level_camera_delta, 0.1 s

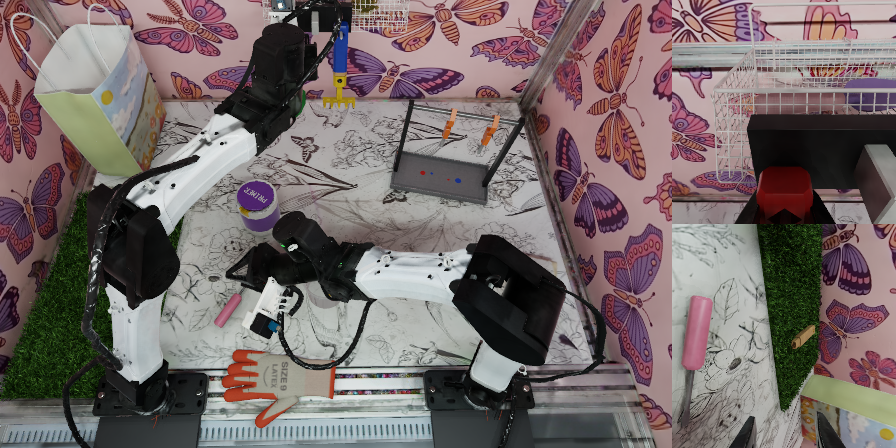R -165 714 272, -87 49 3, -48 -87 8, 34. L -75 490 648, -2 13 99, 100 0 2, 26. Camera 849, 1 88 48, 100 -2 0

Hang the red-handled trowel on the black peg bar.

R500500500500500500501 L499505501501500500474
